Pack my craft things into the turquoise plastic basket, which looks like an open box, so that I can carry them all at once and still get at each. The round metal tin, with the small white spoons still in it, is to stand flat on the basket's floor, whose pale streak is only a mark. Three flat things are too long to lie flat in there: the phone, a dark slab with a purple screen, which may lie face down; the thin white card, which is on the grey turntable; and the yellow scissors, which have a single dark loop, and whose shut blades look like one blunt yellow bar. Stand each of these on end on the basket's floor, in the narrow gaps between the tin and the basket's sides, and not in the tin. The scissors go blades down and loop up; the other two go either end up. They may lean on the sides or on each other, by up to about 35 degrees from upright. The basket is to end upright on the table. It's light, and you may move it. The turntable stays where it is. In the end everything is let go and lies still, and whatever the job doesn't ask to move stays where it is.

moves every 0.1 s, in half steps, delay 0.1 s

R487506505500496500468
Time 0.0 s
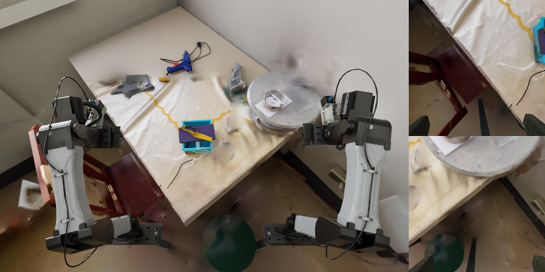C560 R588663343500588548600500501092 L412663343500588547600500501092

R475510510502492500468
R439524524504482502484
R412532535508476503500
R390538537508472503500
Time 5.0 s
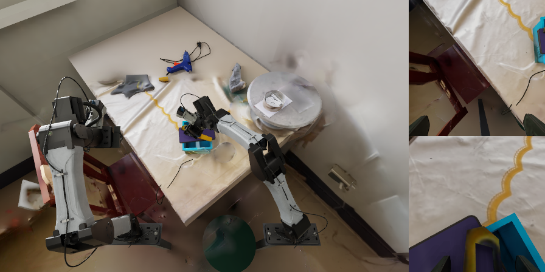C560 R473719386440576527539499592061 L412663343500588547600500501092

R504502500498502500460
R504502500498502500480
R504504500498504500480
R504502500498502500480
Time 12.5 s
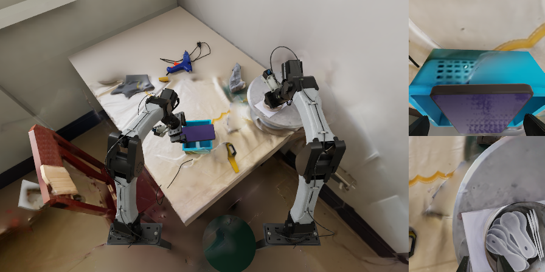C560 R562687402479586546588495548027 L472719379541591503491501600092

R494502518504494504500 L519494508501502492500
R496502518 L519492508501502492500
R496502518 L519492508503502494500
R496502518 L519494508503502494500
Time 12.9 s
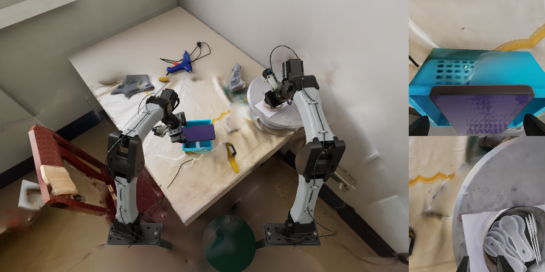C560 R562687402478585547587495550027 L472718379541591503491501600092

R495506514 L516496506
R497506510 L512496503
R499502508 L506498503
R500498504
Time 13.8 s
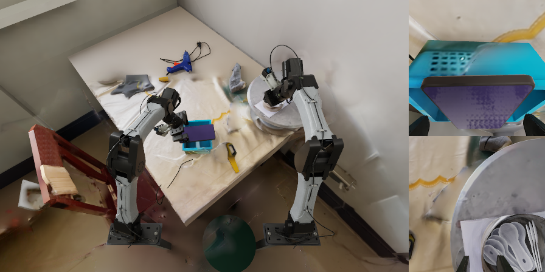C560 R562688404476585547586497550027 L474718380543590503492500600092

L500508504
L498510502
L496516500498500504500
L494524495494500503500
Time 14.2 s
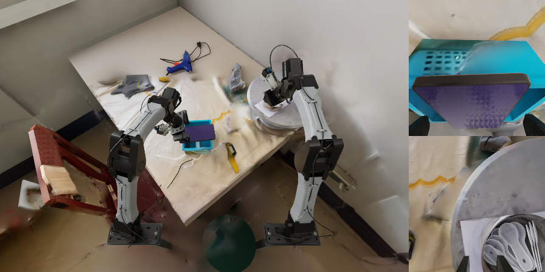C560 R562688404476585547586497550027 L475718381544590504492499600092

L494526495494500503500
L494524495494500503500
L494514495
L494510497
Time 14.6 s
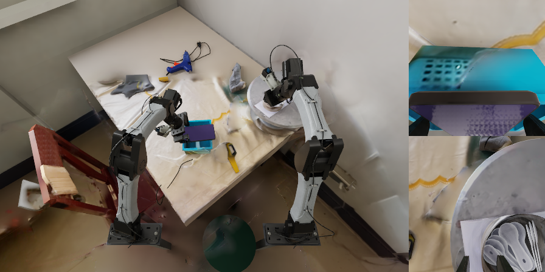C560 R562688404476585547586497550027 L475722381543590501492502600092

L494504497
L494504497
L494504497
L494504497
L494504497
L494502497
L494502497
L496502498
L496502500
L496502500
L496502500
L496502500
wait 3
L498502500500500502477
L498502498500500502477
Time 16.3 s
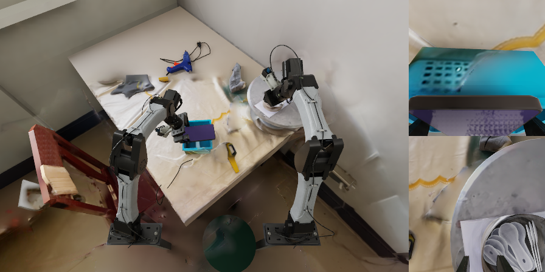C560 R562688404476585547586497550027 L475722381543590501492503600085

L498502500500500502485
L498502500500500500485
L498492500502500500485
L500482498504500498490
L494456497512504501490
L488428497520508504490
L464392494534524520490
L444358494549538531490
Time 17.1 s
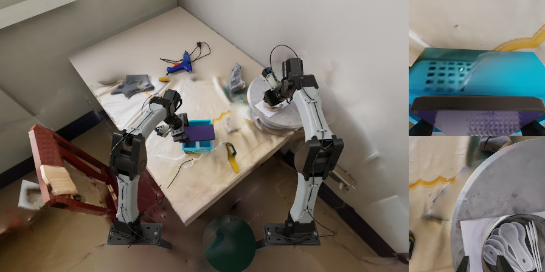C560 R562688404476585547586497550027 L472720379538593501495501600085

L435340505563548536490
L436332516573556537490
L435352509574558542490
L434376501572560545490
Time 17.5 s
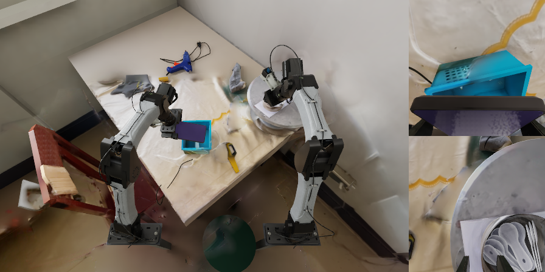C560 R562688404476585547586497550027 L462703379521596518522477595085

L433410487565558549490
L433432483561558552490
L436446479559558554490
L438446478561558554490
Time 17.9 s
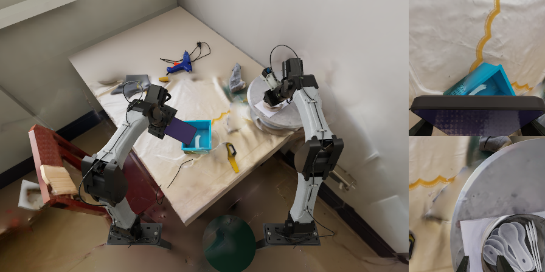C560 R562688404476585547586496550027 L452696377509590543554459573085

L438448476561558554490
L438450476561558554490
L436456475559556556490
L434462475558554558490
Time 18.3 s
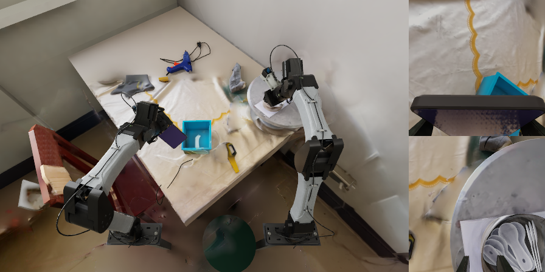C560 R562688404476585547586496550027 L445693374506573568581457539085

L438466474558556558490
L444466474557558556490
L456468473555560556490
L468468475555562554490
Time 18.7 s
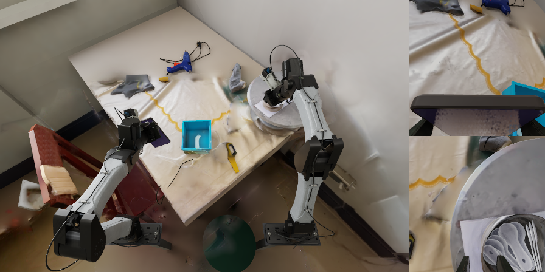C560 R562688404476585547586496550027 L432692371506553585596475509085

L483468474548558547490
L492468477542554540490
L506464482535546530490
L512460485530538521490
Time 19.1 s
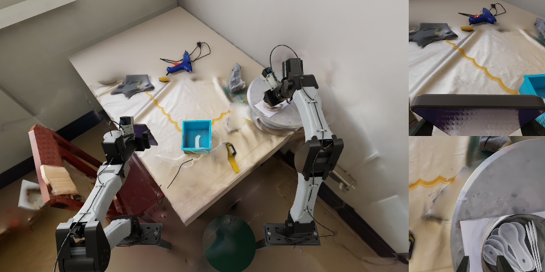C560 R562688404476585547586496550027 L426693369515540590599495485085

L517460488523528512490
L519458492521520506490
L517458494518514504490
L511458493516510502490
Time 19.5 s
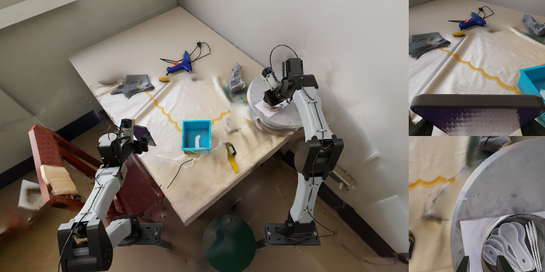C560 R562688404476585547586496550027 L427693368522538590597500476085

L509458495516508502490
L509460495516508502490
L506468497512506501490
L504482496506504501490
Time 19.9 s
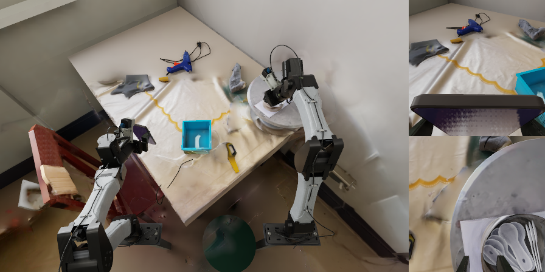C560 R562688404476585547586496550027 L428689368524533591596502474085

L502492500
L500496500
L498496502
hold
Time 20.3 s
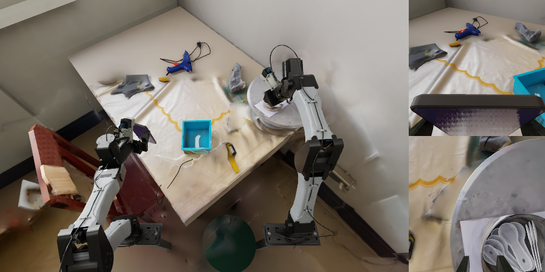C560 R562688404476585547586496550027 L428688367525532591596502472085

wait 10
R502504502
R504508502498502498500
R504520504496502498500
R505532507492502497500
R504542504490502497500
R502552504486502499500
R502558504484502498500
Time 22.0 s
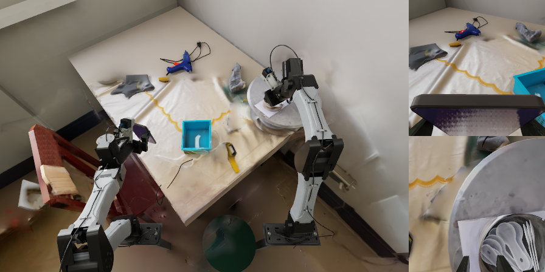C560 R562688404478585547587495550027 L428688367525532591596502472085

R502562504484502498500
R502560504484502498500
R502552504486502501500
R502548504488502501500
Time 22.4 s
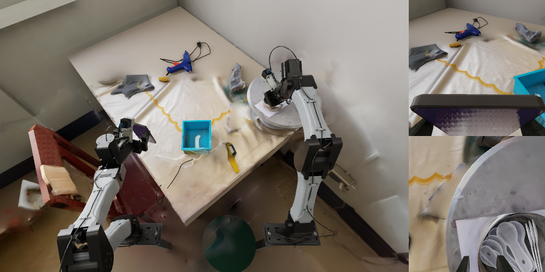C560 R563690404478586546587496549027 L428688367525532591596503473085

R500546504488500501500
R498544502488500501474
R498544504488500501474
R498544504488500501492
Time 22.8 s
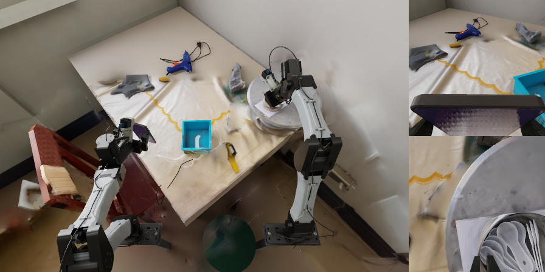C560 R563692404478587545587496549000 L428688367525532591596503473085

R500538504490500501500
R500530500492502499500
R500516498
R500492498502500500500
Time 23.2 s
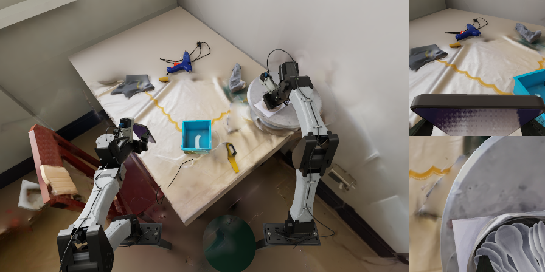C560 R563696405478589541587498549000 L428688367525532591596503473085

R500482498504500500500
R490462495510498501500
R483444490514494499500
R444442476514482497500
R406438460513470495500
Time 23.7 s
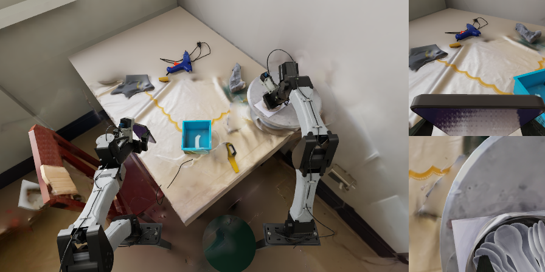C560 R562696405478588541587498550000 L428688367525532591596503473085

R367442446511458495500
R353452439507452495500
R361464440507450495500
R369466445511452495500
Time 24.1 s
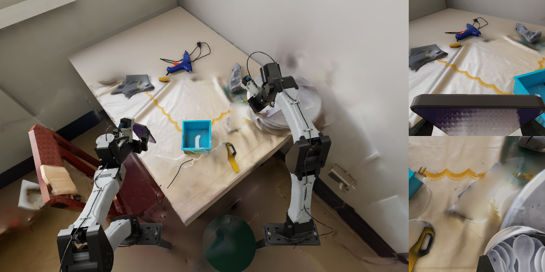C560 R539694396473590534573497568000 L428688367525532591596503473085

R372472449514450499500
R375482445512450501500
R375500443512448505500
R378516437510446505500
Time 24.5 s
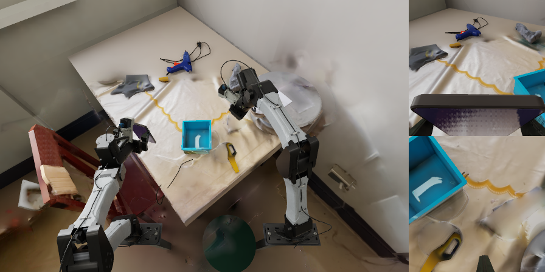C560 R518695388465589529554493584000 L428688367525532591596503473085

R380530432509444507500
R380532432511442509500
R388536430509442511500
R392534433509444511500
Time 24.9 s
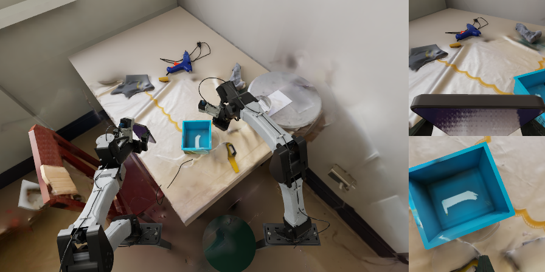C560 R499704379456587522529491595000 L428688367525532591596503473085

R408534440507450511500
R419538448503456508500
R444538460500466504500
R461532470500474504500
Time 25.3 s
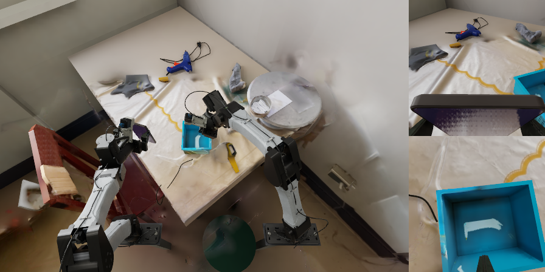C560 R486709372449585514509489599000 L428688367525532591596503473085

R476514481502484504500
R483502486502488504500
R487502485500490504500
R489502487500492504500
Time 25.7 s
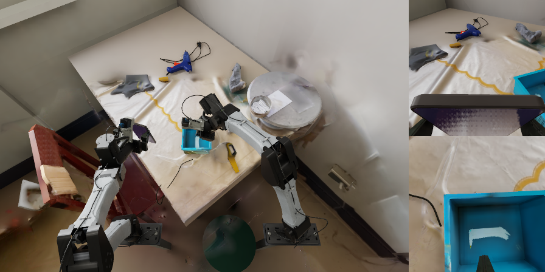C560 R485710371448584512505489599000 L428688367525532591596503473085

R489502487500492502500
R489504487500494502500
R491504489
R495502491
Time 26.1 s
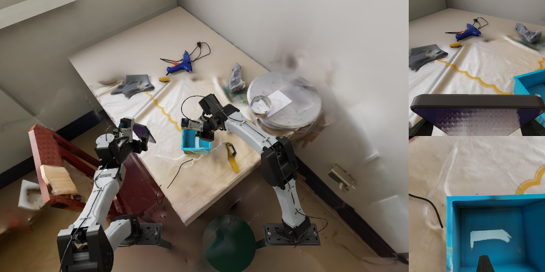C560 R483711370447584511503489599000 L428688367525532591596503473085

R498498496
hold
hold
R500494500
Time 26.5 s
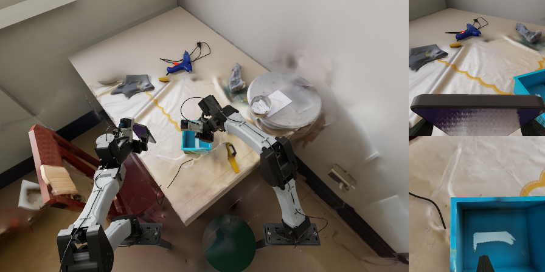C560 R483711370447584510502490599000 L428688367525532591596503473085

R500494500
R500494500
R500494500
R500494500
R500494500
R500494500
R500496500
R502496502
R502496502
R502494502
R502494502
R502494502
R500496502
R513488507502506500530
R527482513502512500530
R563464529504530500519
R592444543506546503500
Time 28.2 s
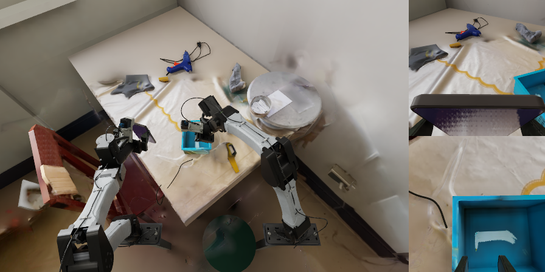C560 R485711369447584511504490599030 L428688367525532591596503473085

R623428561506562501500
R634424566506570501500
R636432564504572500500
R636442562502572498500
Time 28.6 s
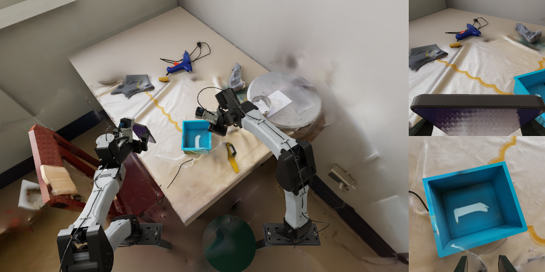C560 R504698378452582530534486593030 L428688367525532591596503473085

R641450560500574498500
R643454559498574498500
R641458558502572498500
R639458560506570501500
